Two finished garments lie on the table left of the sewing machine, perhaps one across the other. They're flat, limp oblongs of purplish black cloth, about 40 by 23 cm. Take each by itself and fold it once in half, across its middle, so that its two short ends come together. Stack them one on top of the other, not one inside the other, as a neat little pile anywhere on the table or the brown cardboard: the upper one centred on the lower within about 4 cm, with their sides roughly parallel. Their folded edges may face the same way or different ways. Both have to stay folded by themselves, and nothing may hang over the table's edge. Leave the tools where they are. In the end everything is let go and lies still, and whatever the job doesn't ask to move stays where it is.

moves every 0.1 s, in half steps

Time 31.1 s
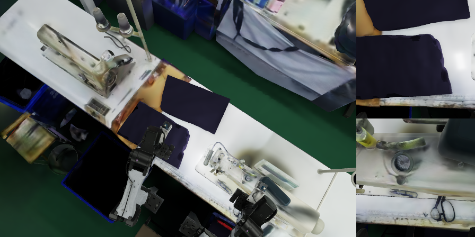C576 R577780230521590539586502449095 L484779289525588539585500447094

L510524500502498499492
L522548499502496499492
L533568501503494498483
L539564509510492493487
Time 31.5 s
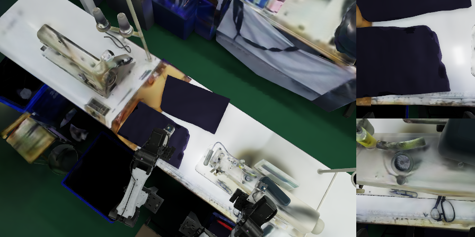C576 R577780230521590539586502449095 L487790287524591534584498446078

L540558518516490491493
L540556521517488490487
L542554524519488489487
L543556526519486489493
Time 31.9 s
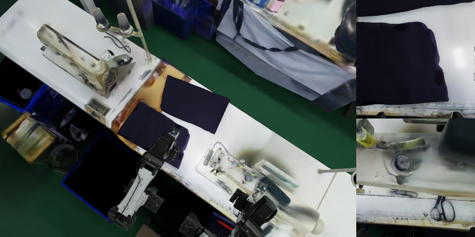C576 R577780230521590539586502449095 L492804286524590536585498448062

L543556526519486489486
L546554526519486489486
L546554526519486489493
L546554526518486487487
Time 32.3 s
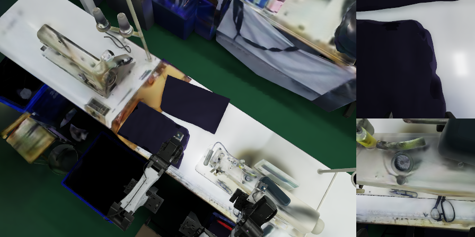C576 R577780230521590539586502449095 L498817285524589539587498451045

L545558529516486488487
L545562529515486490493
L544564527515488490492
L540558525515488490492
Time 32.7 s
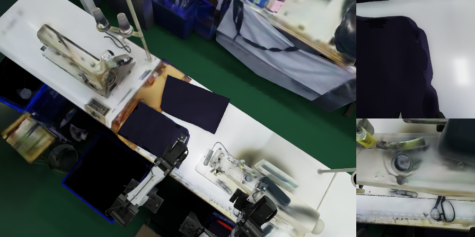C576 R577780230521590539586502449095 L503830285523588541589498454030

L537548525515490490500
L533536525515490490500
L526520523513492491500
L521516522511492492500
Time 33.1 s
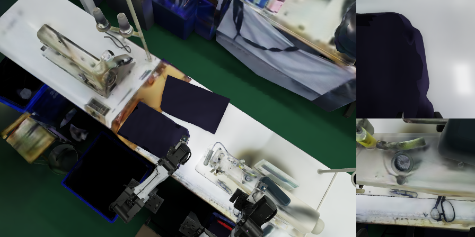C576 R577780230521590539586502449095 L507837286524587543590497456028

L518514519510494493500
L515518514509494496500
L511518509508496497500
L510514510508496497500
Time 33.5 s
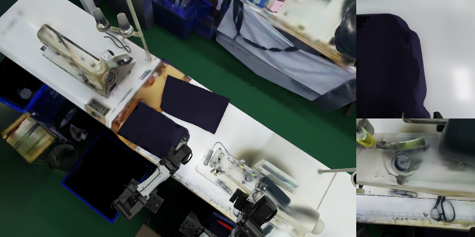C576 R577780230521590539586502449095 L509840287525586545590497457028

L508512511508496497500
L510514510506496498500
L509512509506496498500
L506508508506496498500
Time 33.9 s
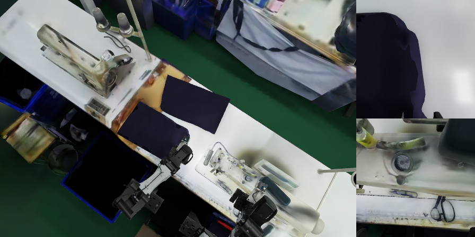C576 R577780230521590539586502449095 L509843287525585546590496457028

L503502508506496498500
L503500508
L503500508
L502502506
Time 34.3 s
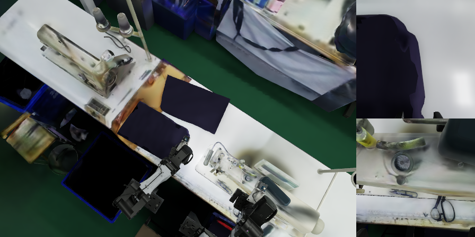C576 R577780230521590539586502449095 L510843288525584548591496458028

L501502504
hold
hold
hold
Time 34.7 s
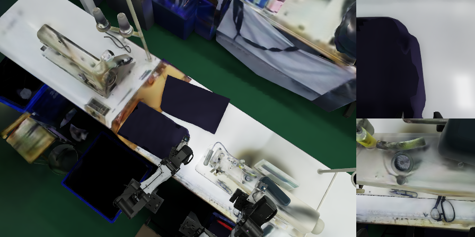C576 R577780230521590539586502449095 L510843288525584549591497459028

hold
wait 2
L499508498
L499514498
L500516500
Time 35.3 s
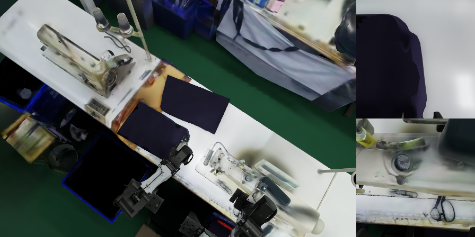C576 R577780230521590539586502449095 L510844288524584549591497459028

L501514502
L504512502
L504510502
L504512502
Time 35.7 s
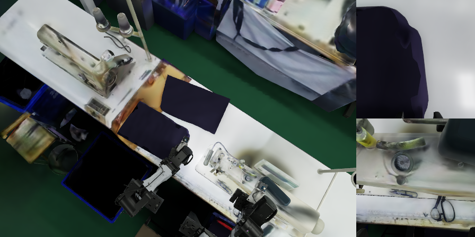C576 R577780230521590539586502449095 L509847288524584548591497459028

L503512505
L502508503
L502508503
L501512502
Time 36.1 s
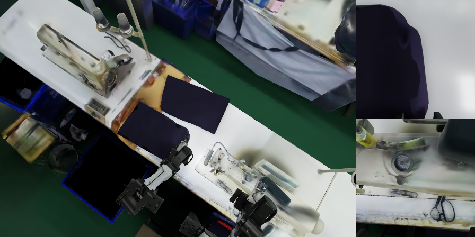C576 R577780230521590539586502449095 L510848288525584549591497459028

L500514500
L500500500
L500500500500500500500
hold
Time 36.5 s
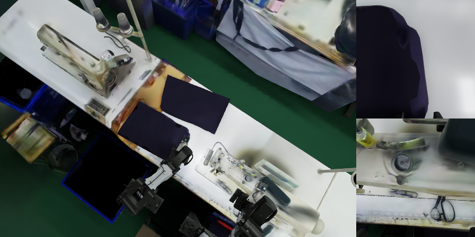C576 R577780230521590539586502449095 L510848289525583550591497459028

hold
L499500498498500501471
L499500498498500501471
L497504495497500502489
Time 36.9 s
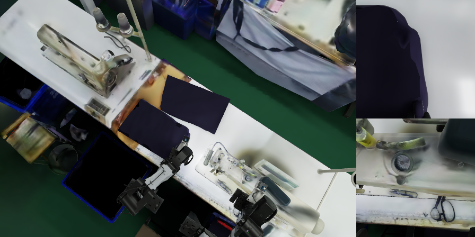C576 R577780230521590539586502449095 L510848289525582551591497459009

L498502497498502501492
L498502497498502501492
L500502497498502501492
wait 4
L507476493494500499492
L515450487490500497492
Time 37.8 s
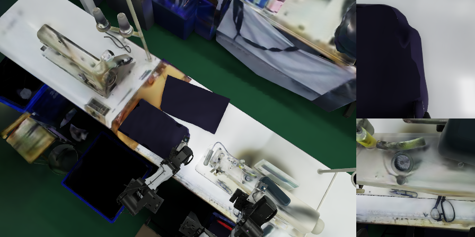C576 R577780230521590539586502449095 L510848289524583550591498459009

L526408481485502493492
L534374478482502488492
L532354479480502485492
L522356476473502487492
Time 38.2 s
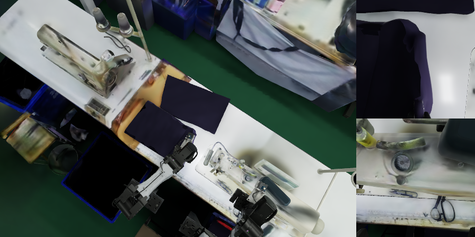C576 R577780230521590539586502449095 L516829288529586542590490458009

L499364481469504488492
L482366488468506486492
L456380507467508482492
L442396515466512477492
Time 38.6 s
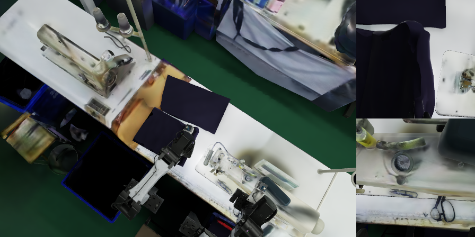C576 R577780230521590539586502449095 L513808291537588531589476460009

L436432521467516475492
L441458520469520473492
L450472516473524473492
L454476521481524470492
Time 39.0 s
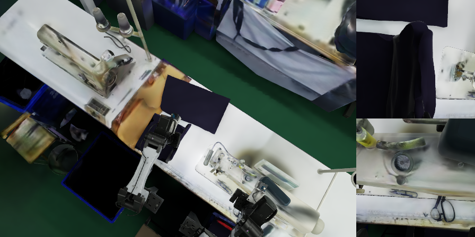C576 R577780230521590539586502449095 L502802297546587517586462464009

L451478528485522469492
L448482530489520468492
L447488536492518469492
L448494535494516467492
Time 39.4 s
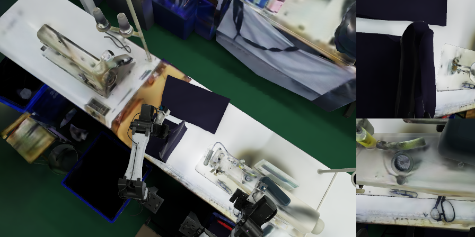C576 R577780230521590539586502449095 L489803305558581506578447465009

L448498537497516468492
L449502539499514468492
L448506540501512467492
L449508539502510469492
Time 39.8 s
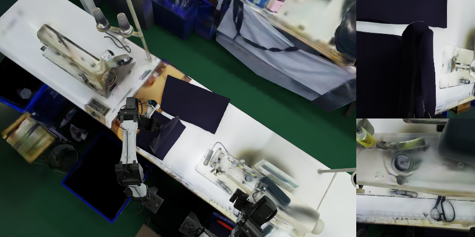C576 R577780230521590539586502449095 L480806311566575501570438466009

L450514541505508472492
L450518541507508475492
L450522541510508476492
L452528542513508481492
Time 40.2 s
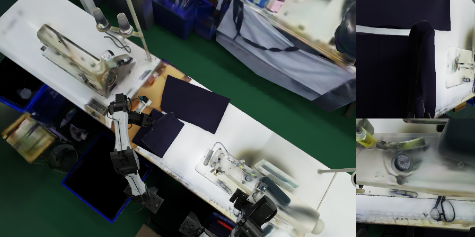C576 R577780230521590539586502449095 L468814319574568499563431464009

L452534539516508481492
L458532535517508486492
L461536535518510487492
L463544534519510492492
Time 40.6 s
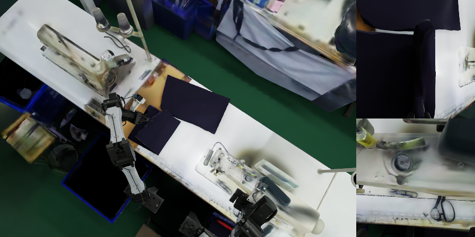C576 R577780230521590539586502449095 L461823325576565499559431458009

L477528526516508491492
L479538522515508494492
L478544524518510497492
L479536522516508496492
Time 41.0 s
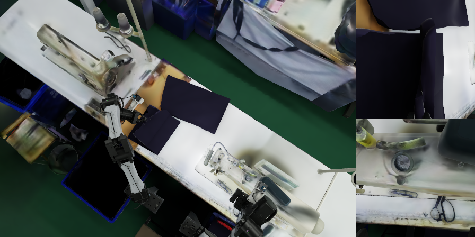C576 R577780230521590539586502449095 L458829327577564498556432453009

L481544521516506498492
L484544516516504498492
L486544515514504499492
L489542508510504497492
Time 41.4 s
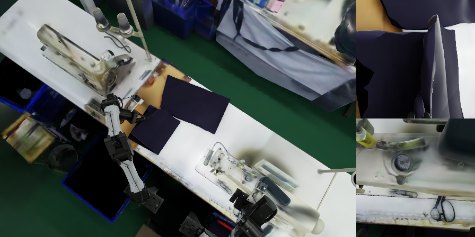C576 R577780230521590539586502449095 L455836329576565500555436447009

L490540507508504497492
L492536503506502498492
L493532500
L494528499503500498492
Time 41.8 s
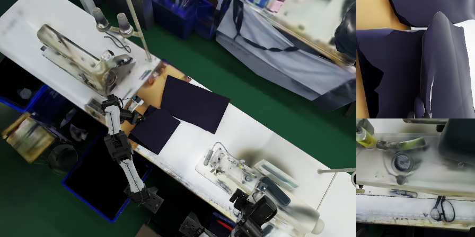C576 R577780230521590539586502449095 L455841330576565501554438444009

L493526500503500498492
L494528499
L494530499503500498492
L493524497
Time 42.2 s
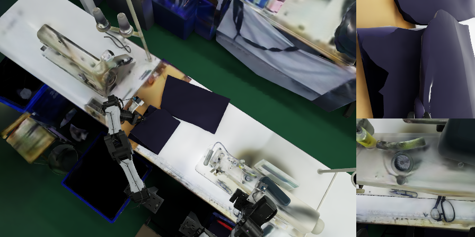C576 R577780230521590539586502449095 L455844330576565502554439442009

L493518497
L493512497
L495510496
L495510496
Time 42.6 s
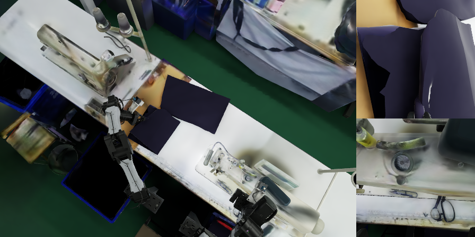C576 R577780230521590539586502449095 L454845330576565503554440441009

L495508496
L498506497
L500504497
hold
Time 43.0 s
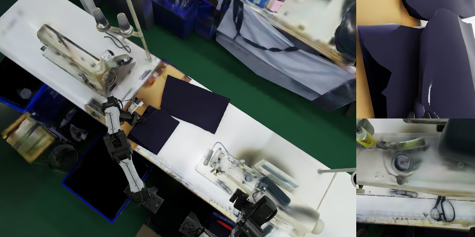C576 R577780230521590539586502449095 L454846330576565502554439442009

hold
hold
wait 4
L501498502499500498514
L501498502499500498514
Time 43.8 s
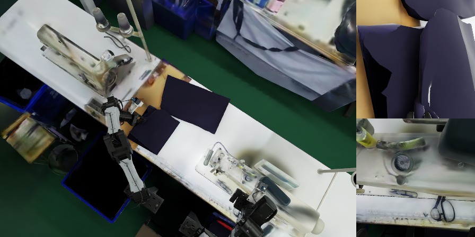C576 R577780230521590539586502449095 L454846330577564502553438442015

L500498500500500500512
hold
hold
hold
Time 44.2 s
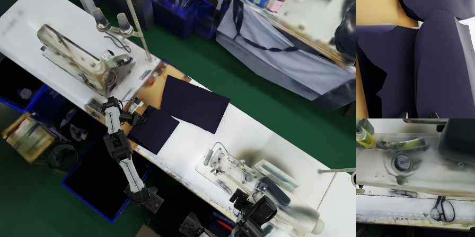C576 R577780230521590539586502449095 L454846330577563502553438443021

L490472503503500505500
L484446502506496508500
L507416503509492513500
L530388501514486519500
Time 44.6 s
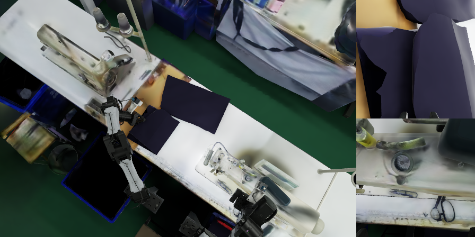C576 R577780230521590539586502449095 L454842329576565504555439443022

L562400500515486521500
L581428506516488518500
L590470512512488516500
L557496514507488513500
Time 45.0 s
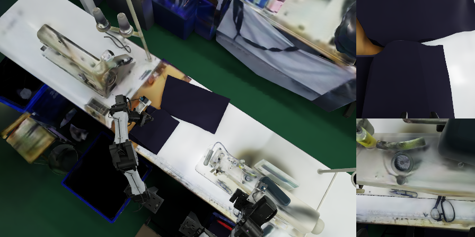C576 R577780230521590539586502449095 L466831328572569510560446441022

L550496518508484514500
L557484521513484515500
L571476520516484516500
L558472522517488513500
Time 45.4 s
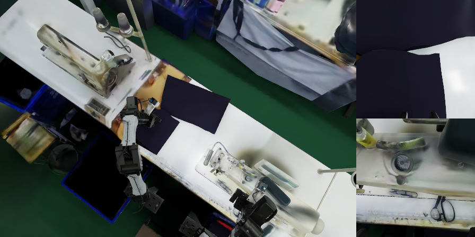C576 R577780230521590539586502449095 L478834327568573511565448444022

L557474525518486512500
L559480524517484513500
L571480520517482513500
L558472522517486510500
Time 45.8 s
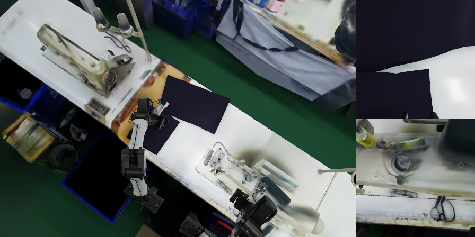C576 R577780230521590539586502449095 L487835327564575514568452445022

L560470526520486510500
L561470527520484510500
L572474525521482512500
L558470522519484509500
